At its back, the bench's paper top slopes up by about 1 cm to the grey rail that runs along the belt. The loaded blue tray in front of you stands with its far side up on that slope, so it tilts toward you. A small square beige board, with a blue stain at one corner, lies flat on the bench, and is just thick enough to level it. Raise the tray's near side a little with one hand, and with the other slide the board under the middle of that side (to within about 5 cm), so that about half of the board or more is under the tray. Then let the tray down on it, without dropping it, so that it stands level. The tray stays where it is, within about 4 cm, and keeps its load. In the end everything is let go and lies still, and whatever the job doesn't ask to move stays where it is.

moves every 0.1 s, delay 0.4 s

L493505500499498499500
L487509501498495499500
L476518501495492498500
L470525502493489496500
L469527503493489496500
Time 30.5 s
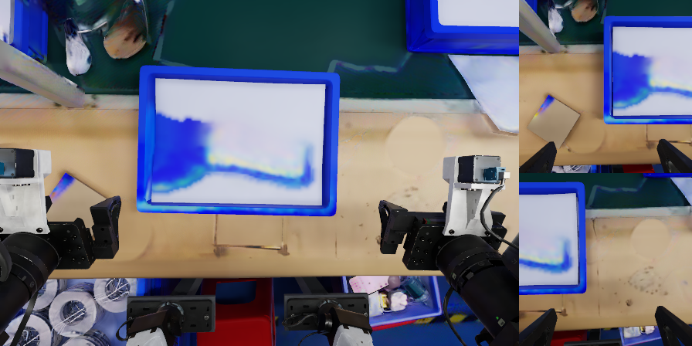C586 R559605242500586551600501498095 L439604244499585552600500501095

L469528503493489495500
L470527503494489495500
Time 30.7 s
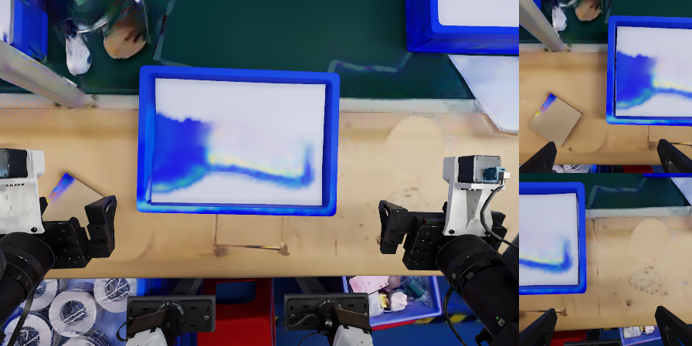C586 R559605242500586551600501498095 L435606243497586551600500506095

L469526503494489495500
L469528504494489495500
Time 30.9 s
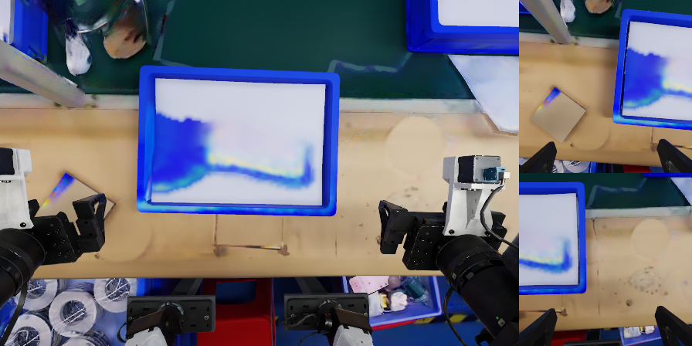C586 R559605242500586551600501498095 L431609243495588548599499512095

L469529504493489495500
L470528503493488495500
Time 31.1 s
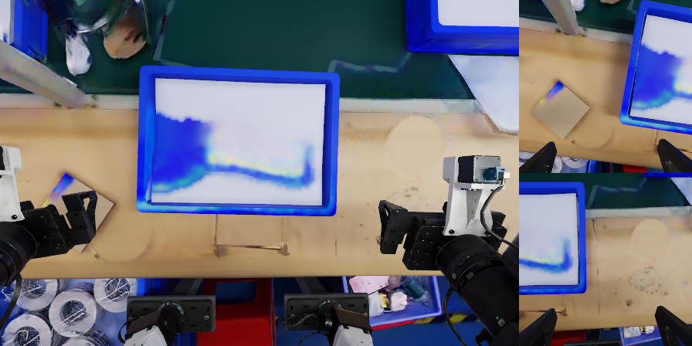C586 R559605242500586551600501498095 L424614243493590544598498520095

L469529502493487495500
L468530501493486495500
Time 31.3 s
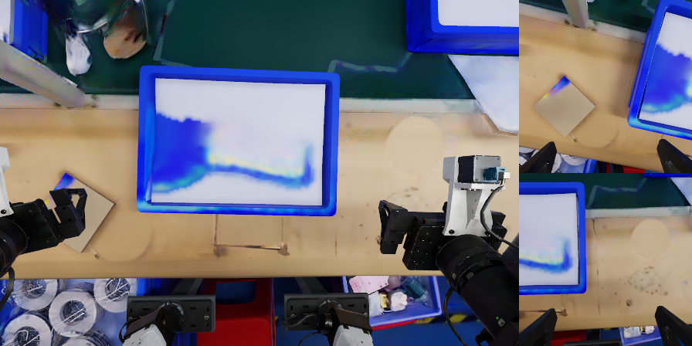C586 R559605242500586551600501498095 L418618243492591540596497526095

L468529500493486496500
L467531500492486496500
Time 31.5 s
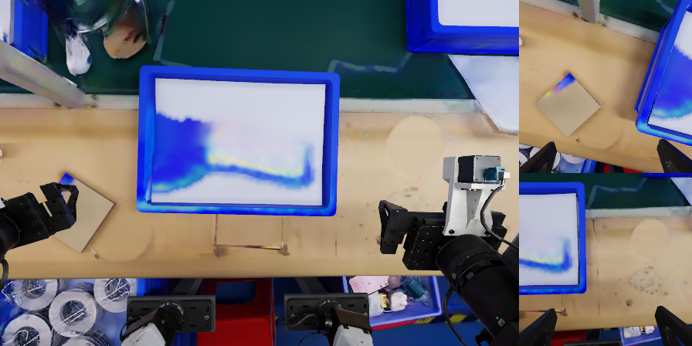C586 R559605242500586551600501498095 L414622244492592537595496531095

L467532500492486496500
L468530500493486496500
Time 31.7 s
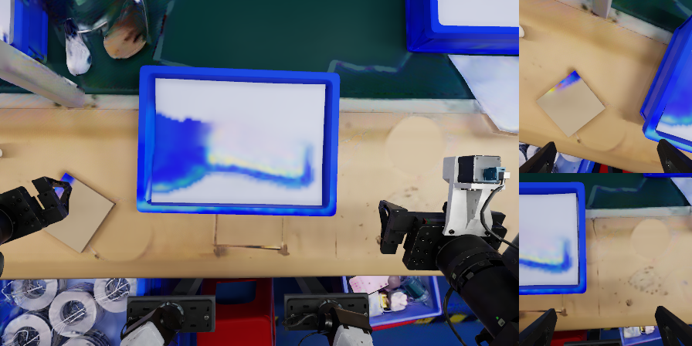C586 R559605242500586551600501498095 L407627244492594533592494539095

L467528501493485497500
L466526502493485497500
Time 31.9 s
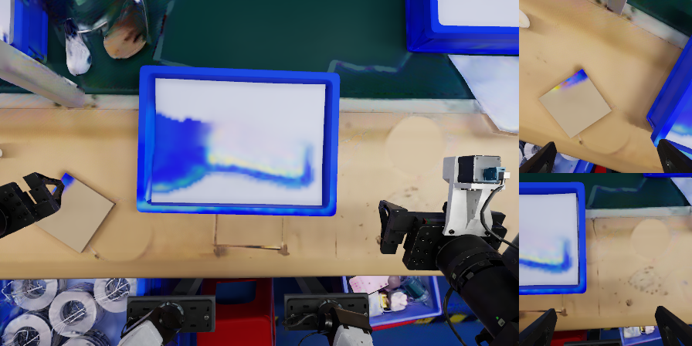C586 R559605242500586551600501498095 L403631244492595530590494544095

L467525502493485497500
L468529500493485497500
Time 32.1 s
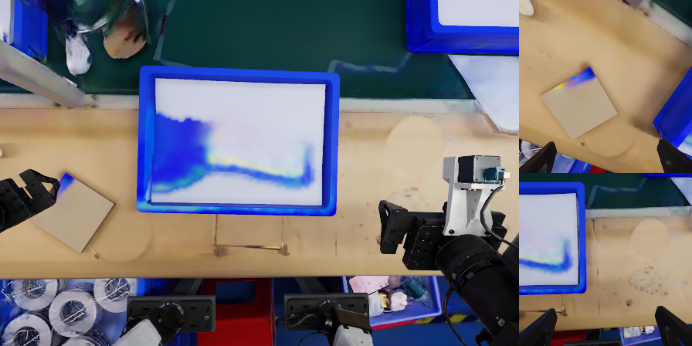C586 R559605242500586551600501498095 L398637244493597525586494550095

L470531498492484497500
L472530498492485497500
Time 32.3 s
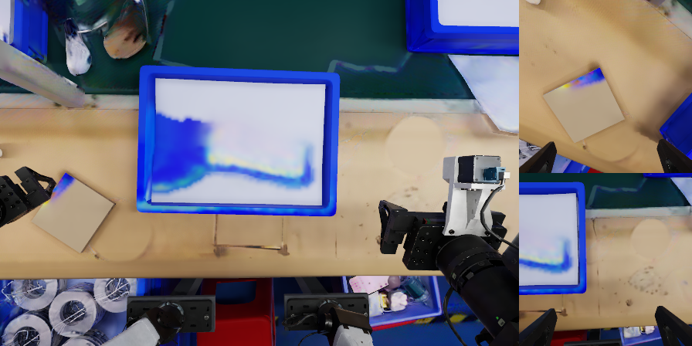C586 R559605242500586551600501498095 L392642244493598520582494557095

L473531499492485497500
L476530498492486497500
